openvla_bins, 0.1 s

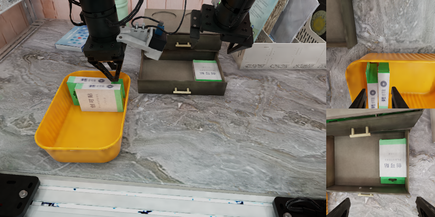R 115 -148 544, -15 37 92, 99 12 11, 88. L -104 -79 494, 4 67 74, -1 74 -67, 34. Camera 397, 3 -73 -69

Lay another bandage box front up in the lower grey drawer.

128 127 128 128 129 128 245 128 128 128 128 128 127 97
